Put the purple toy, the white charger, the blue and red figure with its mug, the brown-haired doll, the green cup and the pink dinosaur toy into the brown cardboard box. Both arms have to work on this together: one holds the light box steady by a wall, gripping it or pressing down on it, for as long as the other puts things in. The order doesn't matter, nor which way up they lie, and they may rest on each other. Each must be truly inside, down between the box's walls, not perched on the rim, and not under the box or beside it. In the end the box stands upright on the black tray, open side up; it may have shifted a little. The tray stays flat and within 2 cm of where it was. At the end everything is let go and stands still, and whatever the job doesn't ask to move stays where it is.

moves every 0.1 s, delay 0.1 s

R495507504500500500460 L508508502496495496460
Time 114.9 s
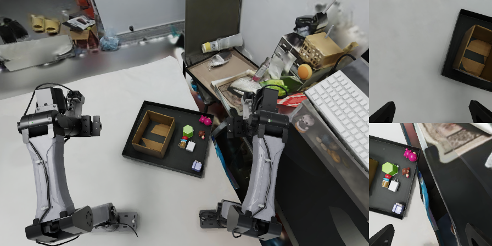C559 R555662341500589546600499503092 L416661341499588547600498506093

R490514508500500500460 L517515504492489493460
R484524513500500500472 L523523505488485490474
R479527517502501500493 L526527504485482488495
R485517515504503499500 L516522499487484490500
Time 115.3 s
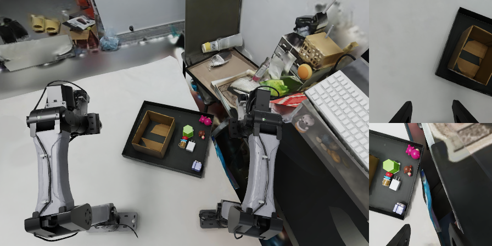C559 R551669343498591542600500505049 L421665343502591542599492513050

R486514517505504499500 L516522496487483490500
R486515520506505499500 L519522494486482490500
R488514516505504499500 L519520494487486491500
R487518518504504500500 L520523495485485491500
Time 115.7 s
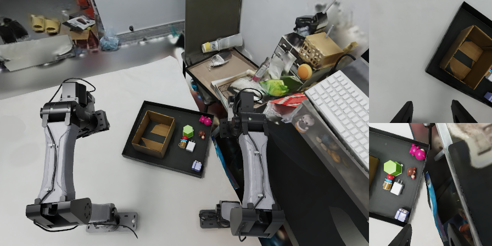C559 R545677347498591542600500506047 L426670345505594535595485528049

R486520522505504500500 L521524494484483490500
R488518519504503500500 L519521493486486491500
R486523521499504499500 L520522493485485490500
R486524524496505499500 L523523493484484488500
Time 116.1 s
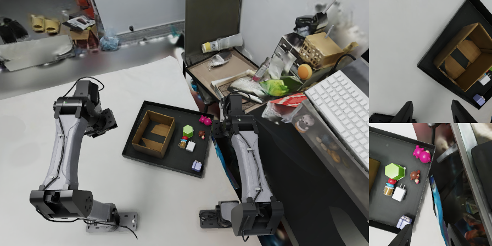C559 R540684351498590543600500506047 L431676347508596526589482542049

R488521521496504499500 L522520493486487489500
R488522521493504500500 L526523494485486488500
R488520523492505500500 L528524494484485488500
R488514521494504500500 L525520494486487489500
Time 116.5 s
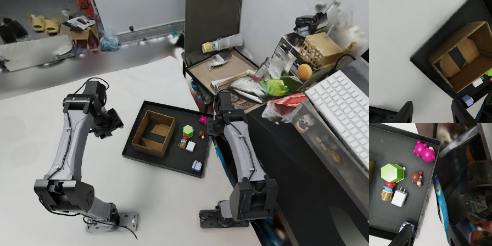C559 R536693357499594535600500504047 L436681348513598518581479555049

R487518521491504499500 L526523495485486488500
R487520520490504499500 L526524496485485487500
R489515518491504499500 L523520497488488489500
R489522513487504499500 L524523498487487488500
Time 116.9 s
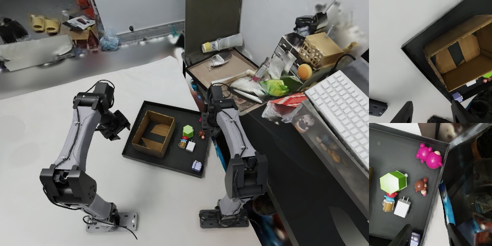C559 R532700365499596526600501502047 L442688348520598508571480568049

R488524512485504499500 L524523499487485487500
R490518510488503499500 L521520498488487489500
R490525505485503499500 L520522498487486488500
R491526499484503500500 L519522498487486488500
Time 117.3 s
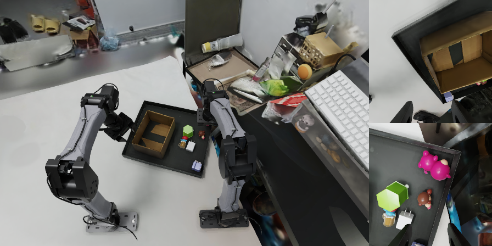C559 R529708372500599517600500500047 L446694349527596503559481578049

R492521499486503500500 L517519497488488489500
R493523494487502500500 L515521497487487488500
R494519489488502500500 L513520497488486488500
R494516490490501501500 L512520496488487488500
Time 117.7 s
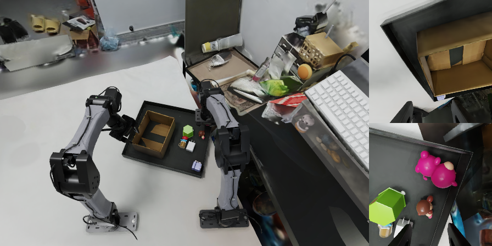C559 R528716375501600507600499498047 L449700349535594498549483586049

R494514491491501501500 L509518496489489490500
R495511491493501501500 L506514497492492492500
R495509491494501501500 L505512496493494493500
R494509492495501502500 L504511495494495494500
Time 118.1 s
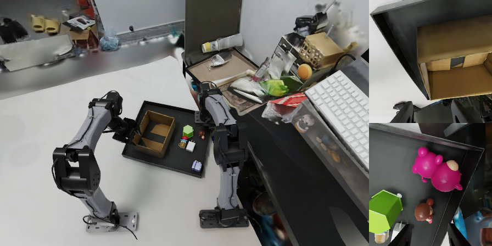C559 R528720375502600504600498498047 L451706349541591496540486591049

R494511492495501502500 L504512495493495494500
R495513492495501502500 L504512495493496495500
R495514491495501501500 L504512495493496495500
R495513490494501501500 L504509494494497495500
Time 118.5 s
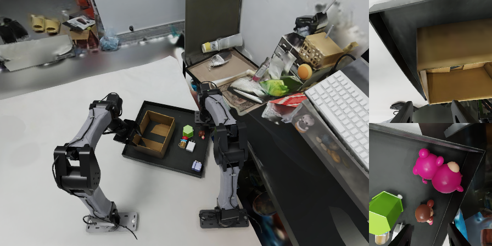C559 R528720375502600504600499498047 L451708350543590496537486592049

R495511491494501501500 L503505493494497496500
R495510491495501501500 L503503494495498496500
R495509491495501501500 L503503493495498496500
R495508491495501501500 L503502493495498496500
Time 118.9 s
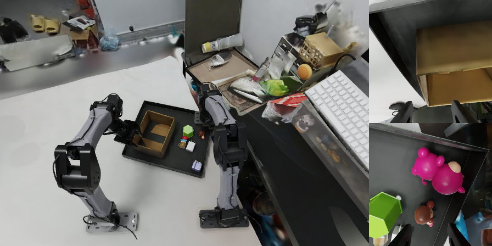C559 R528722375502600504600498497047 L452709350544590496536486592049

R495508490495501501500 L502502493494498497500
R495508490495501501500 L502502493494498497500
R495508490495501501500 L502502493494498497500
R495507491495501501500 L502502493494498497500
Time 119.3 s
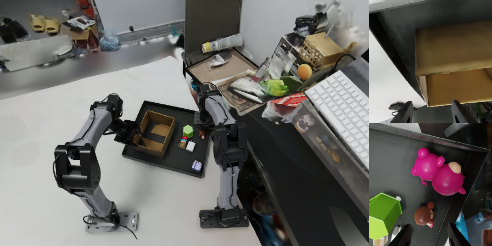C559 R528722375502600504600498497047 L452710350544590496536486592049

R495507491495501501500 L502502493494498497500
R496506491495500501500 L502502493494498497500
R496506491495500501500 L502501493495498497500
R496506491495500501500 L502500493496499498500
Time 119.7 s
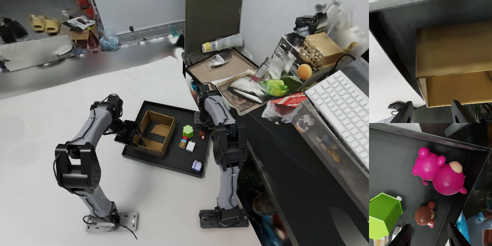C559 R527722375501600504600499497047 L452710350545589495535487593049

R497506491495500501500 L502499493496499498500
R497506491495500501500 L501499493497500499500
R497506491495500501500 L501500493497500499500
R497506491495500501500 L501500493497500499500
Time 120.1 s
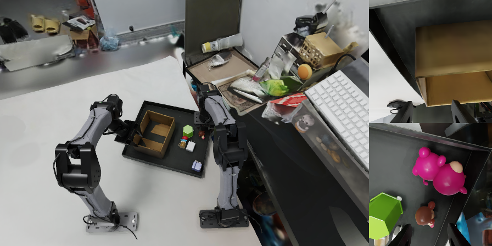C559 R527722375501600504600499497047 L452710350546588495534487593049

R497506491495500501500 L500500493497500499500
R497506491495500500500 L500500492497500500500
R498504492496500500500 L500500493497500500500
R499502493497500500500 L500500492497500500500
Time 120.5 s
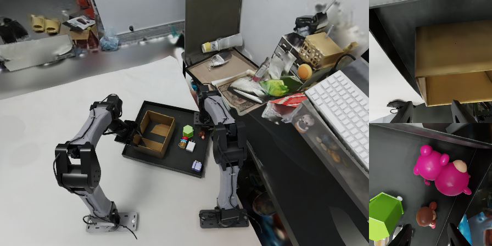C559 R526723374500600502600500497047 L452710350547588495534487593049

R500500494 L501500492497500500500
R501500495 L500500492497500500500
R501499495 L500500492497500500500
R501499495 L501500493497500500500
R499504491 L500505491496500500500
R497508486 L499510490495500500500
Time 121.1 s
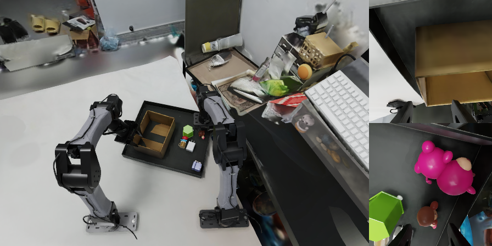C559 R526724373500600501600500497047 L452710350547588495534487593049

R496511488 L499514490494500501500
R496508497 L498517491494500501500
R496504507505501501500 L497518493494500501500
R498505509506501501500 L497519494495501502500
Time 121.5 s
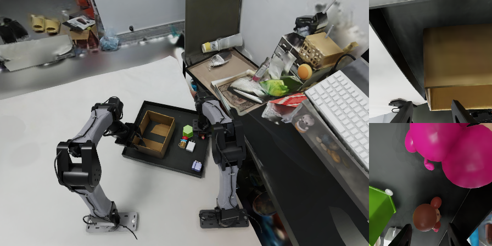C559 R526730368501600495600499498047 L452714348547588490534492594049

R498507508505501501500 L496519496496501502500
R499511507504501501500 L496519496496501502500
R499506507504501501500 L496514497498501502500
R499504506503501500500 L496509498
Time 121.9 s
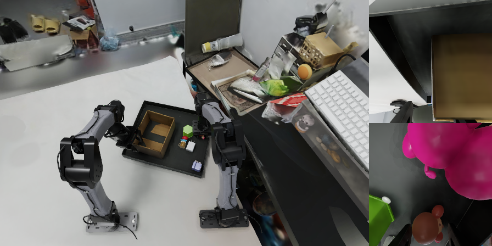C559 R525733368501600497600499497047 L452719346546587486534498594049

R500502505 L497505498
R500501504 L497503499
R500500504501500500460 L497503498500501502460
R500500504501500500460 L497503498500501502460
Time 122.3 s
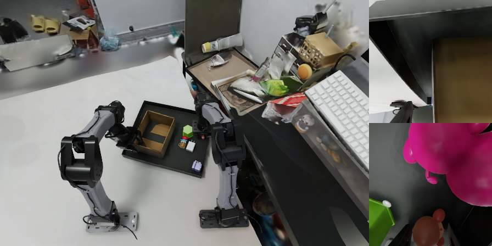C559 R525733369500600498600500497040 L452720346546587485533498594040

R500500503501500500468 L497503498500501502471
R500500504501500500468 L497503498500501502491
R500500503501500500468 L497503497
R500500503 L497503497
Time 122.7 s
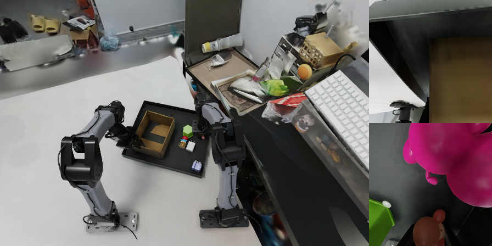C559 R525733369500600498600500497033 L452720347546587486533498594004

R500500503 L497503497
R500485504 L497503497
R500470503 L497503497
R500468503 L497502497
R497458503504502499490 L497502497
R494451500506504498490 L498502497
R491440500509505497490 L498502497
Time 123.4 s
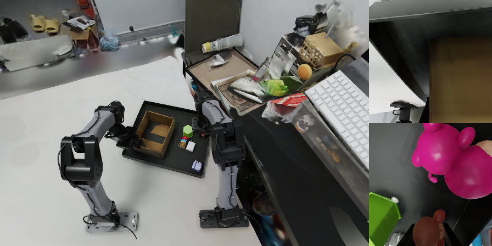C559 R524729370500600498600500496033 L452720347547587486534497594004

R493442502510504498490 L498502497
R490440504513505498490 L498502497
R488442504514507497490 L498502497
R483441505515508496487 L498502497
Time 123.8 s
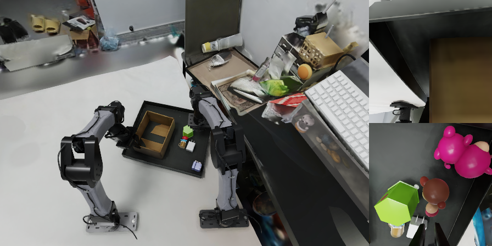C559 R519719370500600504600501493007 L452720347547587486534497594004

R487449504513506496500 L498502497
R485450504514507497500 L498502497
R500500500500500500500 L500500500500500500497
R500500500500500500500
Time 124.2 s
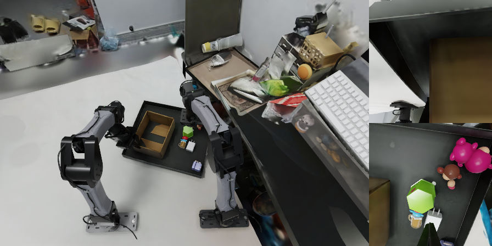C559 R511711371501599511599500490000 L452720347547587486534497594004

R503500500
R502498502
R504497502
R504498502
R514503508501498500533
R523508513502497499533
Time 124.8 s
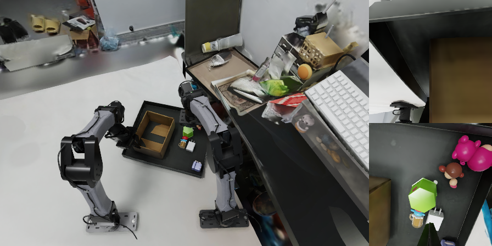C559 R511712371501599511599500490005 L452720347547587486534497594004

R528514516502495499522
R528517517502495499500
R522515516503494500500
R515511514503494500500
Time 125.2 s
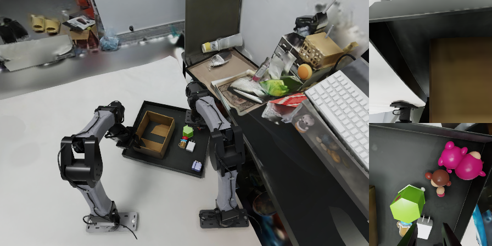C559 R518716373502600510600499491032 L452720347547587486534497594004

R511509512504494500500
R509508511504495500500
R508508509503495500500
R508507509503496500500
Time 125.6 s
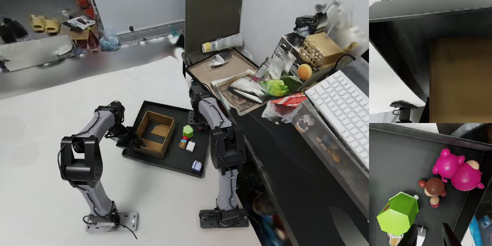C559 R520720375502599511600499495032 L452720347547587486534497594004

R508507509503496500500
R509507508502497500500
R509507508502497500500
R507504507502497500500
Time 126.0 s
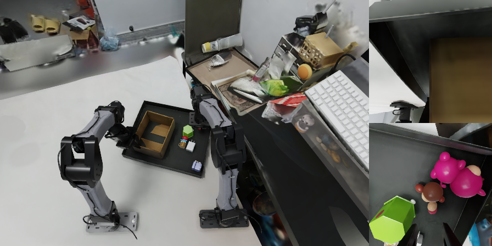C559 R522723376502599511600499497032 L452720347547587486534497594004

R506502506502498500500
R505500505
R505499505
R505499504
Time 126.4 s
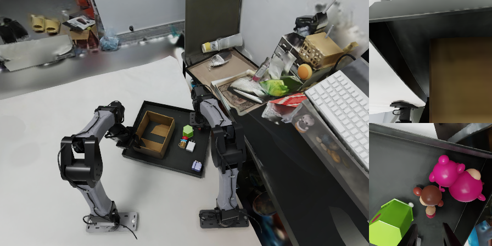C559 R522723376502599512600499498032 L452720347547587486534497594004

R505500504
R505499504
R505499504
R505499504
R505499504
R505499504
R505499504
R505499504
R504499503
R502499503
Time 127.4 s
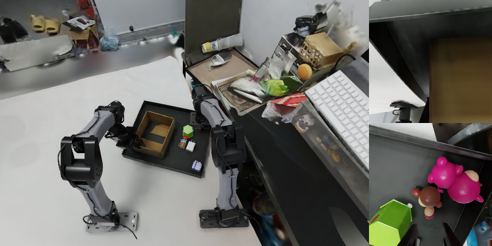C559 R523723377502599512600499498032 L452720347547587486534497594004

R501500502
hold
hold
hold
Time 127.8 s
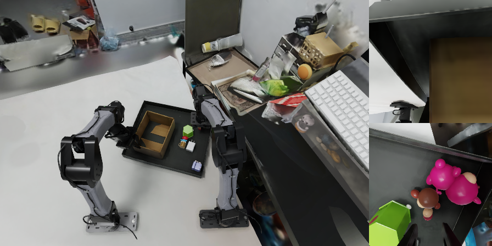C559 R523723377501599513600499499032 L452720347547587486534497594004

hold
R500508500
R500514500
R499518499
R499512501
R499509503
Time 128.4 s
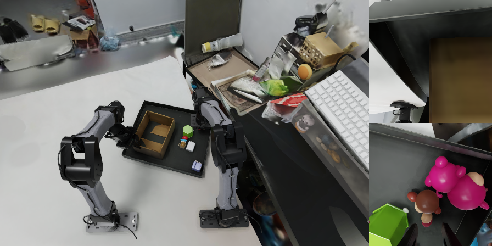C559 R523728377502599512600498499032 L452720347547587486534497594004

R498507503
R498509502
R499510501
R499510501
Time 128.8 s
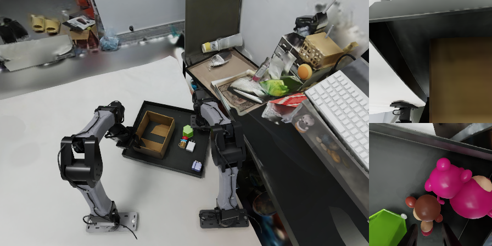C559 R523730377502599513600499499032 L452720347547587486534497594004

R499509501
R499507501
R499504501
R499502501
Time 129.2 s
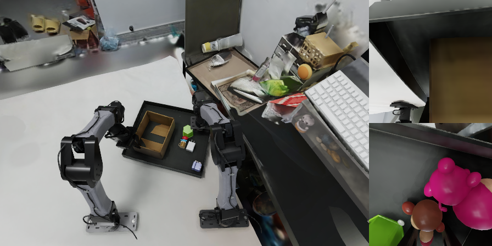C559 R523733377502599513600499499032 L452720347547587486534497594004

hold
hold
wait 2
R498500498500500500496
R496500497
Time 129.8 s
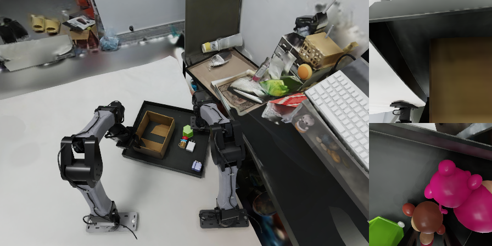C559 R523733378501599513600499499032 L452720347547587486534497594004

R497500497500500500469
R497499498500500500471
R498499498500500500475
R498499498500500500475
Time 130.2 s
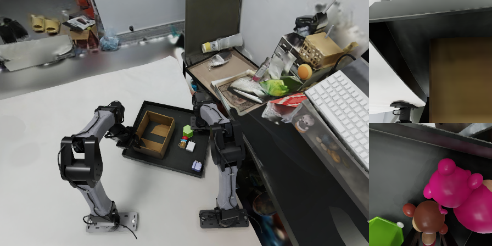C559 R523733377501599513600499499026 L452720347547587486534497594004

R498499498500500500475
R498499498
R498499498
R498499498
R499499498
R499499498
R499499498
R499499498
R499499498
R497484492
R495470486500501500490
R491449479501504500490
R487428475503507500490
R480415477507510501490
R486432485506509501490
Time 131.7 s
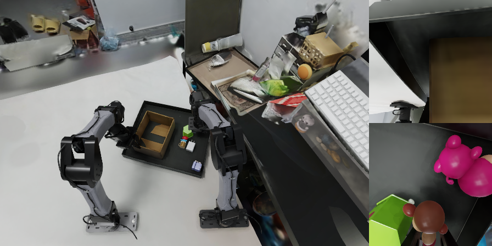C559 R520725372501599512600499497026 L452720347547587486534497594004

R483434488507510501490
R476440489507512501490
R463436489509513501490
R457440493512513502490
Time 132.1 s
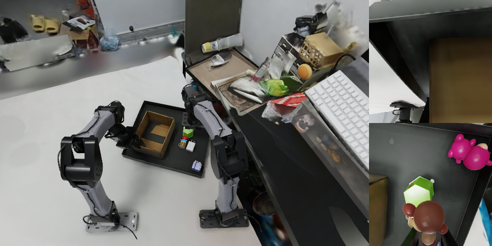C559 R510710369499599516600502491026 L452720347547587486534497594004

R460449495512513501490
R468459497511514501490
R483468500509512500490
R481479502507512499490
